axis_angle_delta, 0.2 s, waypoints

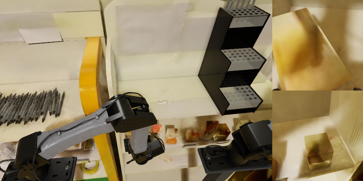R 142 -575 -144, 89 -18 -42, -20 -98 0, 92. L 238 -3 -247, 83 8 -56, 10 -99 0, 83. Camera -218 19 540, 72 -4 -69, -7 -100 -1

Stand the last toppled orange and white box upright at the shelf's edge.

right position: 0.0 0.0 0.0; gripper: 9.2
left position: -0.2 0.3 0.5; rotation: 0.29 -0.87 -0.40 5.0; gripper: 8.4
